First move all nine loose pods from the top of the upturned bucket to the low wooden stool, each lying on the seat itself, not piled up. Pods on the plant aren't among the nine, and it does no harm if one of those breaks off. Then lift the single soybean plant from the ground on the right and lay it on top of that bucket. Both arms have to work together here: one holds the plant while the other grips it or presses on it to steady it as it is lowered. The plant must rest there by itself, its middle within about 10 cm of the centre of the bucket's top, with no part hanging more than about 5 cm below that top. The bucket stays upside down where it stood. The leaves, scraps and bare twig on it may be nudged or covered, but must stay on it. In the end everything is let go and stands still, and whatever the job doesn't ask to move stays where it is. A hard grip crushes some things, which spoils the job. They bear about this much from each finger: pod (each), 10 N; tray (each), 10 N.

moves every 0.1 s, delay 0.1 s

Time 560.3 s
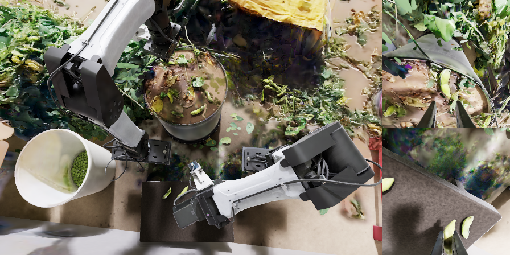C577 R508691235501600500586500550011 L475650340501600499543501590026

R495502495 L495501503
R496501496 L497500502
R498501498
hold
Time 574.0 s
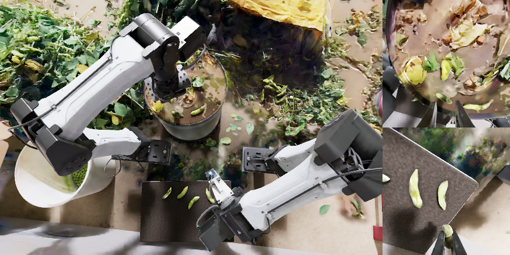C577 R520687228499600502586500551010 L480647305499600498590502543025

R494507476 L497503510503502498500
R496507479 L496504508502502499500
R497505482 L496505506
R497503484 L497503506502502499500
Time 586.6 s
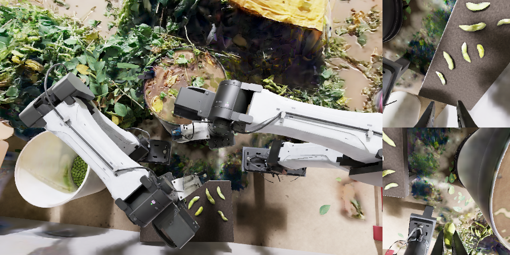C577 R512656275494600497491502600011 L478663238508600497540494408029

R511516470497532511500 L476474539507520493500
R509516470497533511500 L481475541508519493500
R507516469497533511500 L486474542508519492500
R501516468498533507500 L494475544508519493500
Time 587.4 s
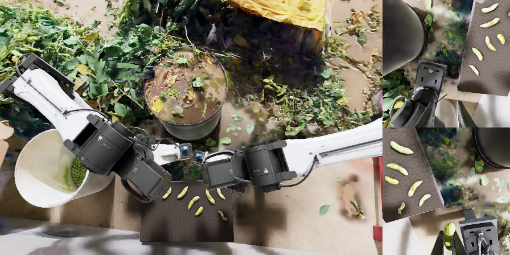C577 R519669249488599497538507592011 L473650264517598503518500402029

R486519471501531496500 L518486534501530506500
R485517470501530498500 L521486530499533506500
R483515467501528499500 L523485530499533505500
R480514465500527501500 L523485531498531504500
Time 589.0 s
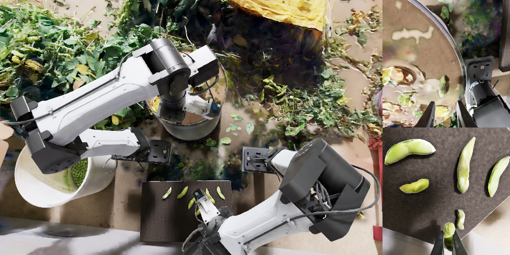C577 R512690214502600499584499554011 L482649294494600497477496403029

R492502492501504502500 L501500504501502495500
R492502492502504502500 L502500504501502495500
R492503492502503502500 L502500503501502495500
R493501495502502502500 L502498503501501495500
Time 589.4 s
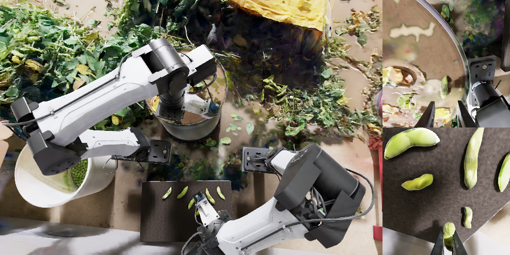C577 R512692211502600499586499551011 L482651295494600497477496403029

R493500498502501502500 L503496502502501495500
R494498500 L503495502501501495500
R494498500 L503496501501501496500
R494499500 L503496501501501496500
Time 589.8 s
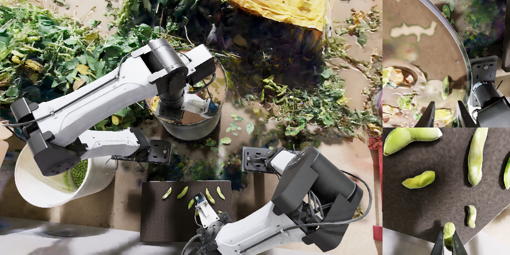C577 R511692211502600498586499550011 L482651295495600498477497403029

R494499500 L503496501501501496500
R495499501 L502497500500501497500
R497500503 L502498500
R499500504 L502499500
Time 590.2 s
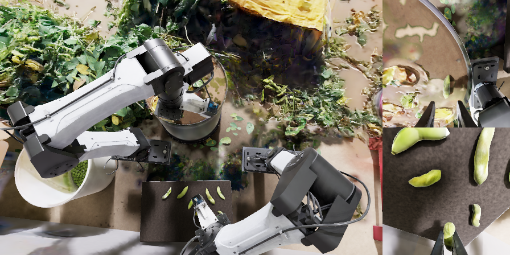C577 R510692210501600498586500550011 L482650295498600498476498403029

R500500504
R501500503
R501500502
hold
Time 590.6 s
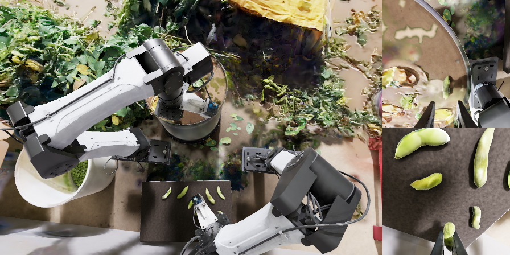C577 R510692211500600500586500550011 L482650295498600498475498403029

hold
hold
hold
hold
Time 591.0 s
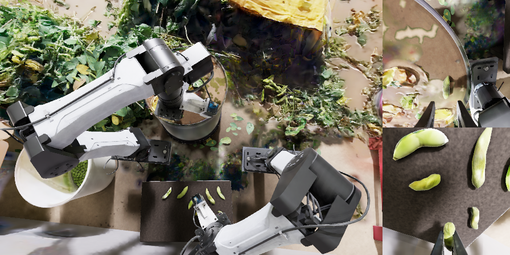C577 R510692211500600500586500550011 L482650295499600498476498403029

hold
hold
R500509498 L500509499501498500500
R500517496 L500517499501496500500
R499519496 L499522498500496500500
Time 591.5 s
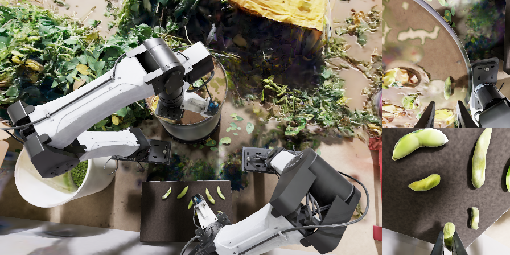C577 R510693211501600501586498550011 L483651296499600498476498403029

R499516496 L498523499500497501500
R499510498 L499515499
R500507498 L500510499
R500506498 L499506499
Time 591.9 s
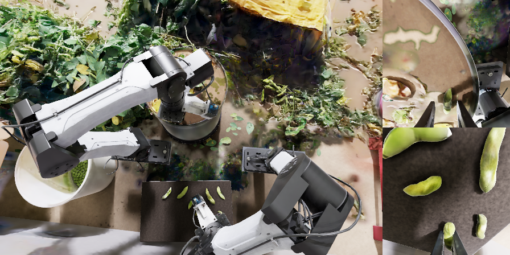C577 R510696210501600501586499550011 L483656296498600498478498402029

R501506499 L497505499
R501506499499501501512 L496504498
R501506499499501501512 L496504497
R501505500499500500508 L497503497
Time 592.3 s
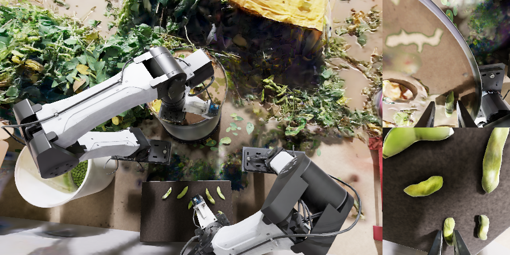C577 R510697210500600500587500550022 L483657296499600498478498402029

R501502500 L498502499
hold
hold
R501488501 L500500500501500500481
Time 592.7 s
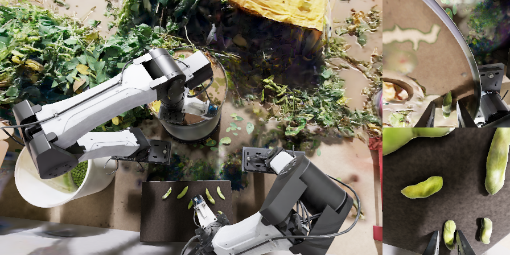C577 R510697210500600500587500550023 L482657295498600498479498402029

R501476501 L499500500501500500481
R505468512500500500513 L499500500500500500489
R507461522499500501513
R511460531499500501507
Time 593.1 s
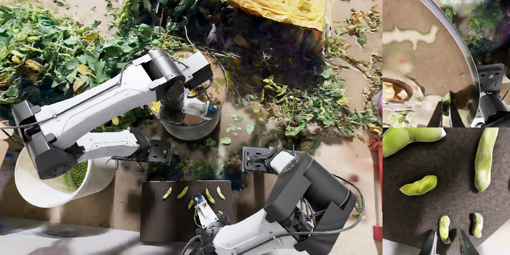C577 R511692211499600499586501550035 L482657295499600498479498402010

R511473529
R514478533502500498500 L500498501
R515478535502499498500 L500495501
R517473541 L500493500
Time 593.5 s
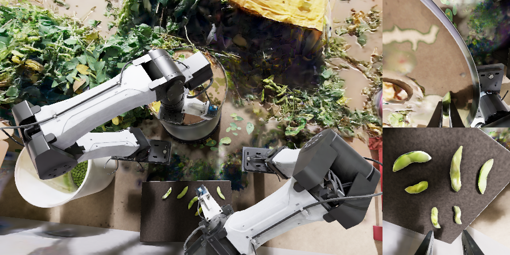C577 R513685220499600499587502549035 L482657295499600498479498402010

R513475532 L500492501
R515476532 L501486501
R517477535502497498500 L501482501
R519473541502498498500 L500478500
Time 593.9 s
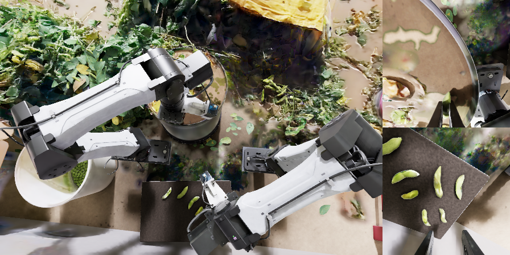C577 R516677229498600498587503549035 L483655296500600499479499402010

R517476533502498499500 L499482499
R518477533502497498500 L496486495499499502500
R520478535503496497500 L494489491499497502500
R520475541502497498500 L493489489499495501500
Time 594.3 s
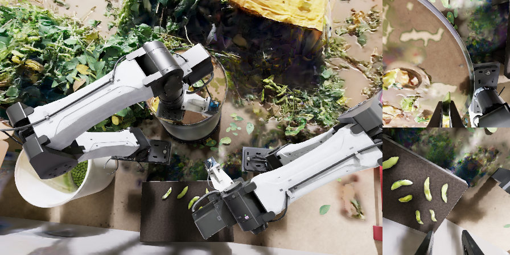C577 R519670238497600498588504548035 L483651295500600499480499402010

R518478532502496498500 L494489491500495500500
R519482533502495498500 L492489486500492498500
R520485536501494498500 L490491479500489498500
R520487542501495500500 L487495470500485498500
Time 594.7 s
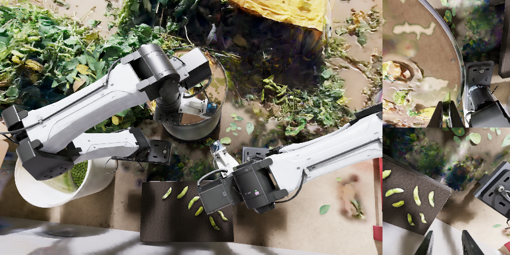C577 R523665249497600499588503548035 L481648291502600500485500401010

R523491543500493500500 L484500465499482499500
R526497541500490498500 L482507462497480500500
R526500540500489497500 L484509462497478500500
R526501537499487497500 L486512461498477501500
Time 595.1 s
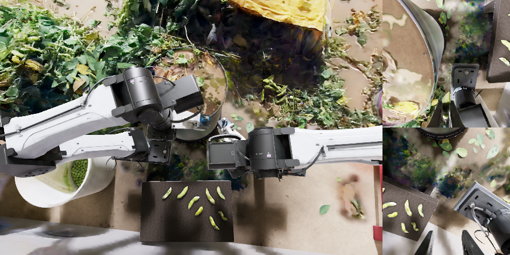C577 R528663264496600500589503546035 L477649279505600501496501400010

R525502535498487498500 L489513460498476501500
R526505532498487499500 L493515461499474502500
R526507530498486500500 L497516463499472501500
R527508529498486502500 L503518465500471501500
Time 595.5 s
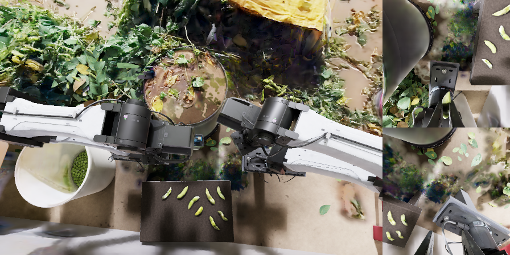C577 R537665277500600498588501547035 L473654265503600499508499400010

R525508529498486503500 L507520466500472500500
R523509530499486504500 L510519469500474499500
R521509532500485505500 L511517472500477498500
R521510533500486505500 L511514474499479497500
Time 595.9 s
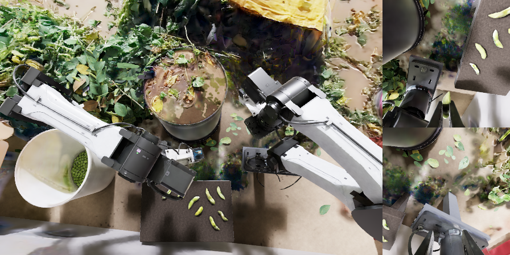C577 R547669287500600496587502548035 L474660254500600500526500404010

R521510534500486506500 L511514475499482498500
R521510535501486506500 L510515475500484498500
R520509537502486506500 L510516475500485499500
R520507540504487507500 L509517475500486499500
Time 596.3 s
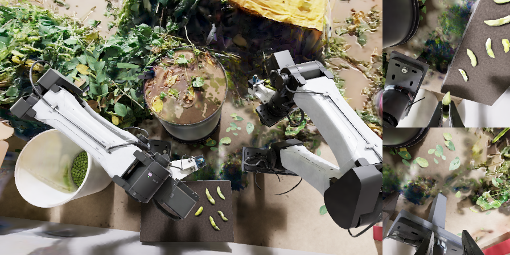C577 R556674295499599488585507553035 L476665247500600501539501408010

R521504544504488507500 L509517475499486499500
R522503546505489507500 L508516475499487499500
R523504545504489507500 L507517475499487499500
R523505543504489507500 L507517475499488499500
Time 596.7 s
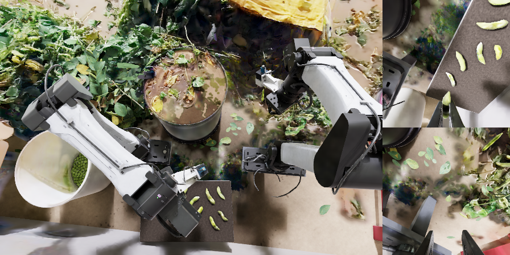C577 R564678306496599486581512558035 L479670239500600501548501413010

R524505542503490507500 L507517475499488499500
R524505541502490507500 L507517475499488500500
R525506541501491508500 L506518475499488500500
R525506539501491508500 L507517475499488500500
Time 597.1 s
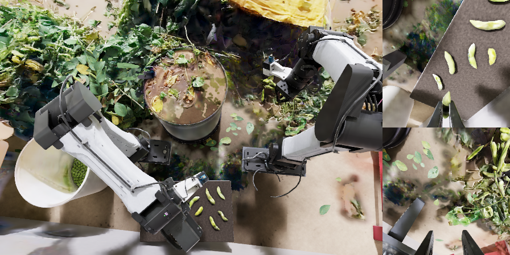C577 R573682318493598483576517563035 L480676232500600502557502418010

R525507537500492508500 L507515473498489499500
R524508535499492508500 L507514472498489499500
R523508533498492509500 L508513471498489499500
R521511528497494509500 L509512471497489499500
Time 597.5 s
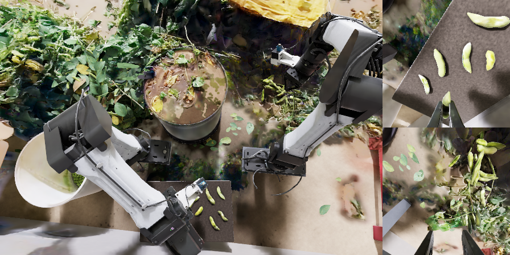C577 R582687331490598481571521567035 L481682226499600503564503423010

R518511521496495509500 L508511474498490499500
R514510515496496508500 L506509477498491499500
R510507511496496507500 L505508480498493499500
R506502506497497507500 L504505484498494499500
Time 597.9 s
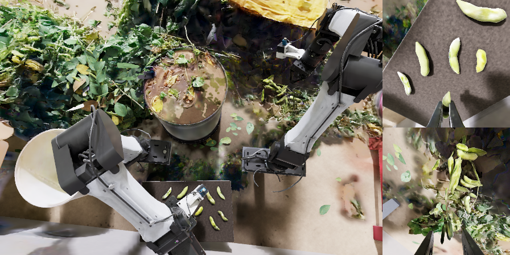C577 R589693339487597477567525569035 L483686220500600502570501429010

R501502500498499506500 L503506485499494500500
R497503495498500505500 L503506485499495500500
R495505493498500505500 L503506485500495500500
R494507493498500505500 L503505487500496500500
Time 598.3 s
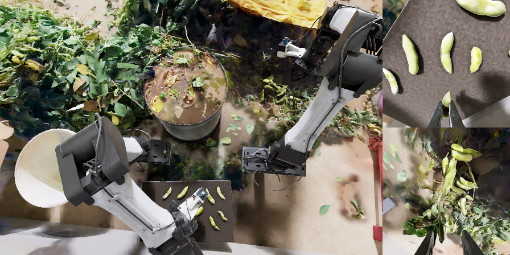C577 R590695340486596476566527570035 L484689217500600501574501433010

R494509493499500505500 L503504488500496500500
R495509495500500505500 L503505489500496500500
R495509496500500504500 L502505489500496500500
R496507498500501504500 L501504491
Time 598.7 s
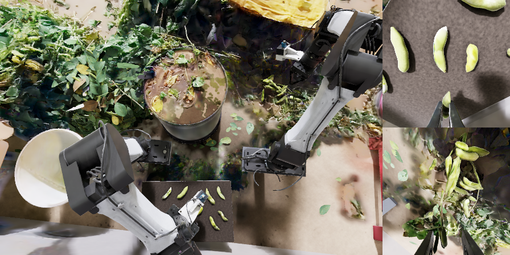C577 R589697339486596475566528570035 L485690215501600501576500435010

R496504498500501504500 L501502493
R496502498500501504500 L501500495
R496501497500501504500 L501500496
R496500497499501504500 L501500496
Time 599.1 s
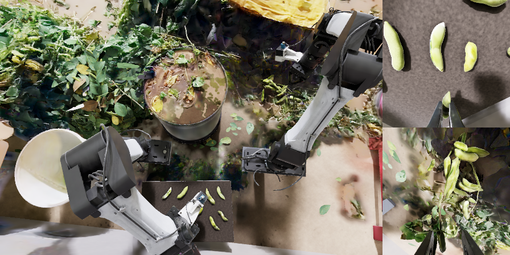C577 R589699339486596476566527570035 L485691213501600501577500436010

R496499497499501504500 L500500498
R496499497499501504500
R497499497499500503500 L498501501
R498499497 L499501502
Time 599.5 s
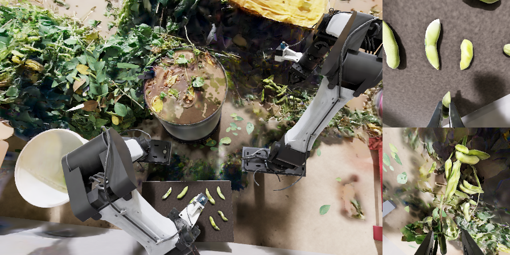C577 R588699339483596476566529570035 L485691212501600500577499437010

R499499497 L499500502
R499499498
hold
hold
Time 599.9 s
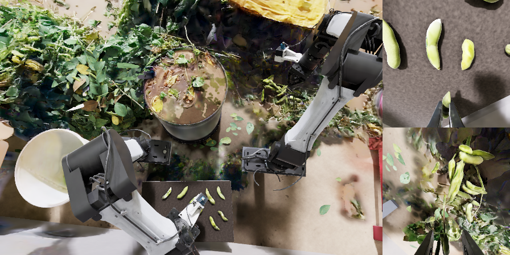C577 R588699338482595475565530570035 L485691213501600501577500437010

hold
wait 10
R498507496500502500500 L500509497
R496513491500504500500 L499517495
R494520489500505500500 L500520496
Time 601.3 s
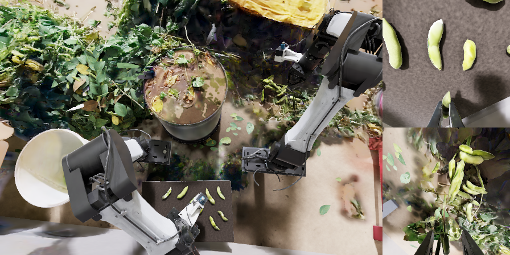C577 R588699337482595475565531570035 L485692213500600502577501437010

R493524489501505500500 L499519497
R495524495502504499500 L499513497
R496524499503503499500 L499510497
R496523500503503499500 L498508498
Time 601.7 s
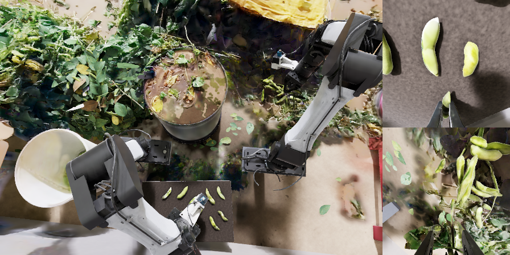C577 R586706333481595474567532567035 L485695212500600502577501437010

R496522499502502500500 L498508499
R496518499 L498508499500500500514
R496515500 L498508499500500500514
R496511500 L498495499500500500508
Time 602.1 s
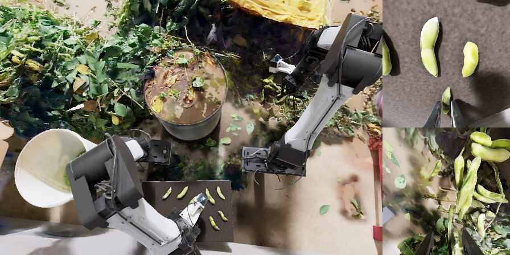C577 R586711333482595474567531567035 L485696212500600502578501437023

R496509499 L498481499
R496507499 L497470509499500500508
R496506498 L497462520499499499508
R496505498 L496459530498498499500
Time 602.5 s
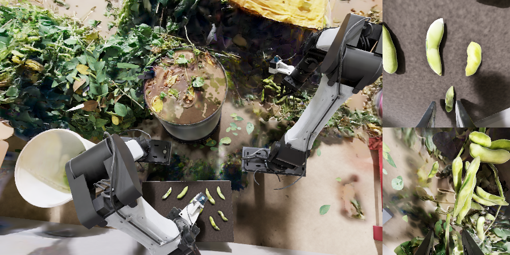C577 R586712333482595475567530567035 L485690213501600500578499437030

R496504498 L494471531
R496504498 L492478539504497502500
R496504497 L490479542505497503500
R497503498 L490475547504496502500
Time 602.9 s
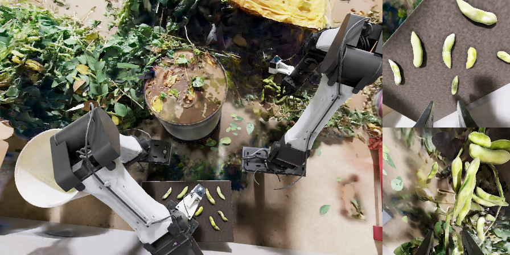C577 R585712333481595475568531567035 L484682221502600499580497440030

R498502499 L492478539503497502500
R499501501501501500465 L491478540503497502500
R499501501501500500465 L490479542504497502500
R499500500500500500485 L489476547504496502500
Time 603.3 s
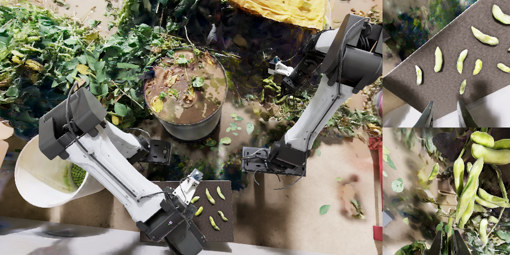C577 R585713332480595476568531566004 L484674231503600498583497445030

L489480539504498502500
L488481540504498503500
L488480542505497503500
L488475546504496502500
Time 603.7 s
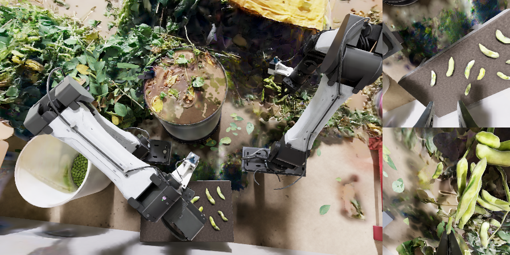C577 R585713332480595476569531566003 L482668241503600499586497450030

L489479537503498501500
L489478536503497500500
L491478538504495500500
R501495501 L491475543504492499500
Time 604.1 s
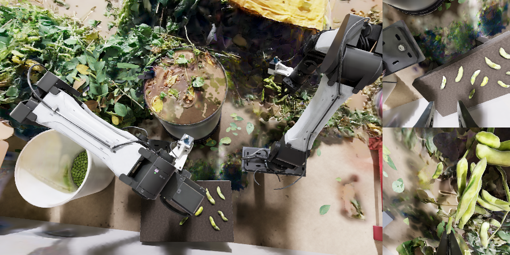C577 R585713332480595476569531566003 L480662252503600499590497457030

R502491501 L491474546504491498500
R506480502 L489475546504492498500
R509468502 L488476547505493498500
R512455503503501498498 L487478545505494498500
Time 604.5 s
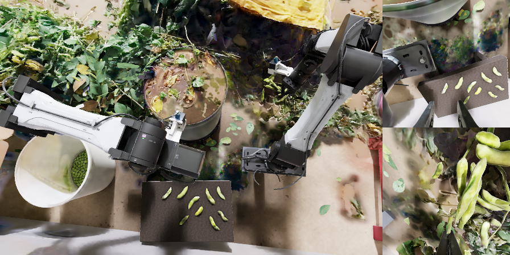C577 R585712332480595475568532566003 L480655265506600501596494472030

R512446504505501496498 L487479545505495498500
R512440503507503495498 L488481545505495498500
R511440502507505495498 L489482544505496498500
R510442500506506495498 L489483542505498498500
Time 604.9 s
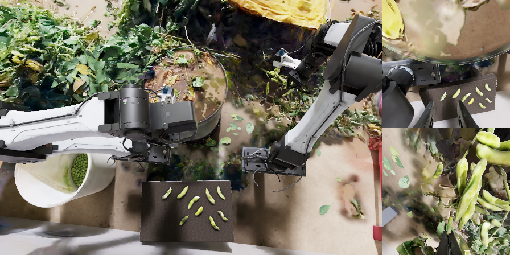C577 R587698334483597482570525567003 L477649280510599505599491488030

R510442500506508496498 L489483541504499499500
R508457499504506497498 L492487527503503500500
R507456499504507498498 L493486525503503499500
R506454499504508500498 L493484526504502499500
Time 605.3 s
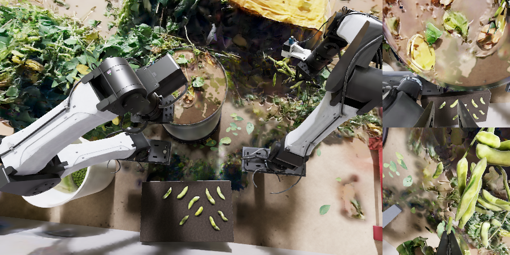C577 R588686335485598488574519564003 L474646291508599508599492494030

R505459499503507500498 L493485523504500498500
R505452501505508501498 L493483525504500498500
R503449501505508503498 L492482527505500498500
R501458500504507504498 L493483523505499498500
